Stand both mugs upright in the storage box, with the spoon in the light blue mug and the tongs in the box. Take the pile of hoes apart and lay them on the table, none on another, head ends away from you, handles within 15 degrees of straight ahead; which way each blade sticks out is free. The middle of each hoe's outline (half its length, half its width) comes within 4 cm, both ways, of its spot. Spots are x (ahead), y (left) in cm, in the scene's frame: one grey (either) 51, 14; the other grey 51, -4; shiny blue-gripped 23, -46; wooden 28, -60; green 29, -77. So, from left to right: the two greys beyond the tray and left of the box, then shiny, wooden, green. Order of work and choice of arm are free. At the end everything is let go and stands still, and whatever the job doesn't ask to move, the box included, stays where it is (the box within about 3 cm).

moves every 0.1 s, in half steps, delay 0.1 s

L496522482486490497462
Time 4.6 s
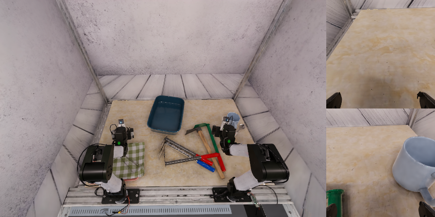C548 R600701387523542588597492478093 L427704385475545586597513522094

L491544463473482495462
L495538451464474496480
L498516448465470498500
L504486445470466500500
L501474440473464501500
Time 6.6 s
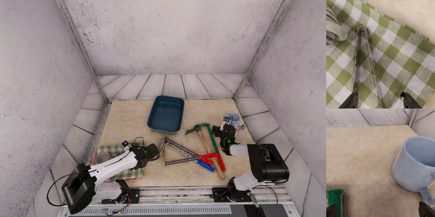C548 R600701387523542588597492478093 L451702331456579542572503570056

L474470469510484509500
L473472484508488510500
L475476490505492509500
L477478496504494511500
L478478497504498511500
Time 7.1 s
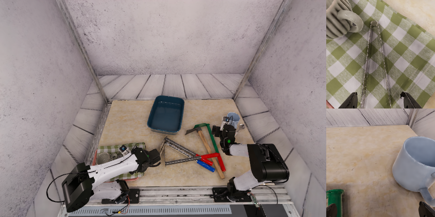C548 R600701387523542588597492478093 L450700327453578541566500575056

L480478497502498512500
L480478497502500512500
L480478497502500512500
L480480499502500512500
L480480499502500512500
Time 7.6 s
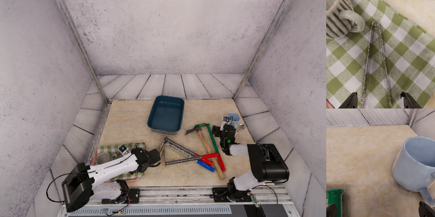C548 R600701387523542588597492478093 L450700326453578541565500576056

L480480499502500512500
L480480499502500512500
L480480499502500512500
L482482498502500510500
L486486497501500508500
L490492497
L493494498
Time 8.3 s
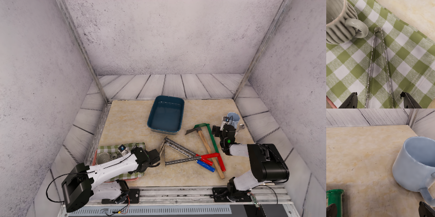C548 R600701387523542588597492478093 L448698326450576541565502576056

L496496499
L496496499
L497496499
L497498499
L497498499
L497498499
L497498499
L497498499
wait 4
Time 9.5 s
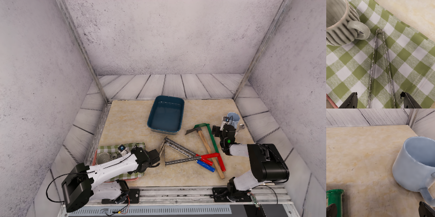C548 R600701387523542588597492478093 L448698326449575541565502576056

hold
R504512499489496498460 L506522521502506493500
R509526497475492494460 L513544542504510488500
R528506513469492492472 L494570547503506490500
R546474534471492491492 L475584543502504495500
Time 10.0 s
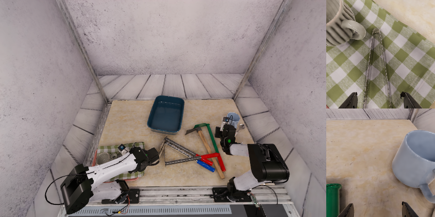C548 R601703387523546586597490480054 L448699328451576542565500576056

R554454544471488491500 L469578537501504497500
R552456538468482493500 L474568533501504497500
R539476526460474495500 L483554530501506497500
R529496515452470498500 L485548523500504500500
R515514507448462504500 L488538513
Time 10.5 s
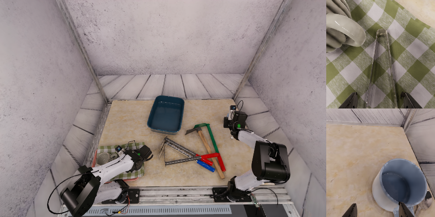C548 R613692397522555581597483485047 L440713332450577539563501578056

R507520502446458509500 L490530508
R496526495448454515500 L496520506
R488528491450452520500 L500514506
R485526488455452523500 L502510506
R488520490461456527500 L499510504
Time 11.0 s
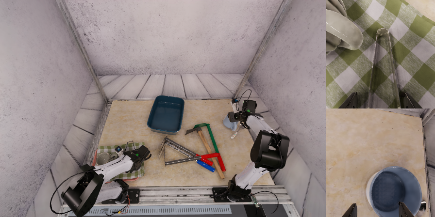C548 R620690403502576565598487512047 L438717333450577539564502577056

R492512490470462524500 L499510503500500500460
R492506490477470523500 L498510501500500500460
R490504489483478519500 L498510501498500501461
R488502490488484515500 L498510501498500501461
R487504488491488512500 L498510501498500501462
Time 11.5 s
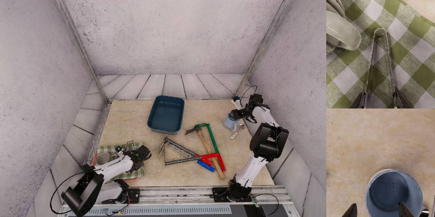C548 R623690405485583553596499529047 L438717333450577540564502577039

R488504490493492509500 L498510501
R491504493494494506500 L498510501
R492504496496496506500 L500508500
R493502498498496505500 L496498495494500502490
R493502498498496505500 L495488491489500506490
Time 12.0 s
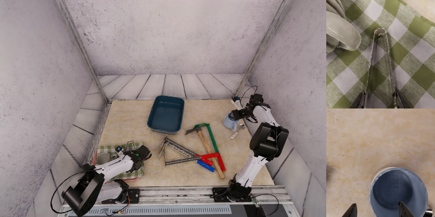C548 R622690404481584551595502532047 L438717334450577540564502577039

R493502498498496505500 L502464499489500506490
R495502498498496505500 L510442511492500503490
R495502498498496505500 L516428522501500497490
R495502498498496505500 L516428520504500494490
R495502498498498505500 L507454508
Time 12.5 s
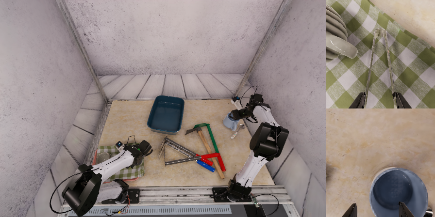C548 R622690404481584551595502532047 L440707337449577539564503577039

R495502498498498505500 L502478499
R495502498498498505500 L497498492
R495502498498498505500 L501502496
R495502498498498505500 L502500499
R495502498498498505500
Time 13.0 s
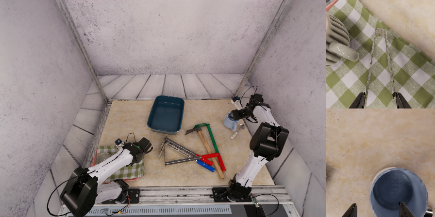C548 R622690404481584551595502532047 L440703337449577539564503577039

R496502499
L504500501
L504500501
L504500501
hold
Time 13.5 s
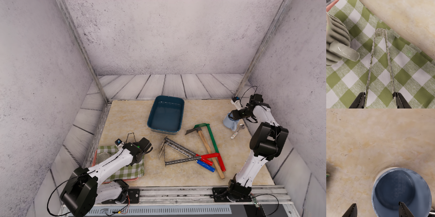C548 R621691403479584550594504533047 L440703337449577539564503577039

hold
hold
hold
hold
hold
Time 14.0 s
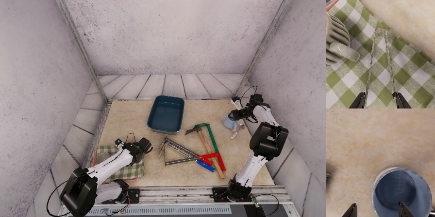C548 R621691403479584550594504533047 L440703337449577539564503577039

R497516510504498499500 L516498515492518501490
R496530518508496497500 L528492530482534504490
R488554519506494498500 L552474566479552506490
R482574515 L568460594477562508490
R482574515500496500500 L579452616477570508490
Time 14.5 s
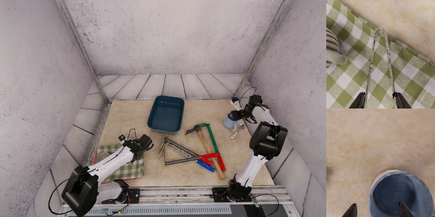C548 R621695405479583551594504534047 L445700342455579540574509566039

R479562518 L584452627479574508490
R478546523502496499500 L584458631482576509490
R477540519 L587464634484578508490
R481532513 L590474635488578507490
R483528506 L594478640492578503490
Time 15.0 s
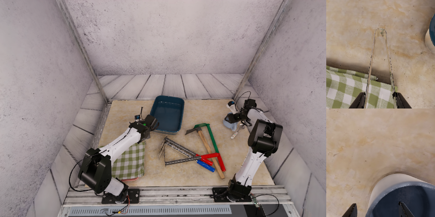C548 R619705407477584550593504536047 L461690367470583547594517529039

R486520503 L596488642496576501490
R487518500 L600496645499574498490
R486508497 L604508645503574497490
R486498497 L606516644504574494490
R486498497496500501460 L604526641509574495490
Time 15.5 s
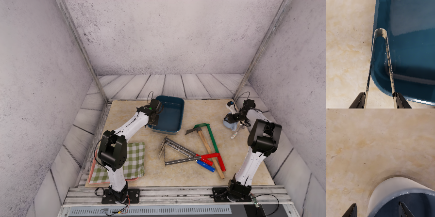C548 R619706408478583551593503536047 L478688394491586551598518487039

R486500497496500501460 L604530639512572493490
R487498498496500501475 L600538634516572492490
R490500502497502499484 L597540633521572492490
R490500502497502499483 L589546627525570493490
R492500501499500498484 L583548623527568492490
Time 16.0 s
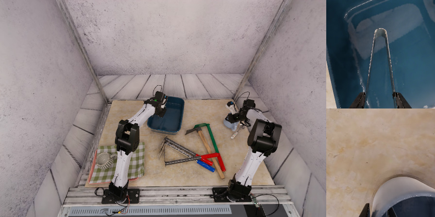C548 R619706407477584550593505536018 L495696419515584553585517450039

R492500501 L574550609529562492490
R490500502 L563550598531556491490
R486492490492500501490 L549550576527542492490
R484484480486502503490 L540546564525534493490
R484456480486500503490 L532542546521522492490
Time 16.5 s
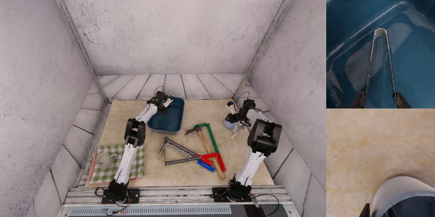C548 R618706407476584548593506536016 L504709436532578553567521429039

R484430487490500502486 L526538535518516491490
R489398500499498498489 L517538524512512493490
R494368513507498495489 L512550517508508493490
R497362522514500493489 L508554510504506494490
R497370522518500491490 L506556506502506495490
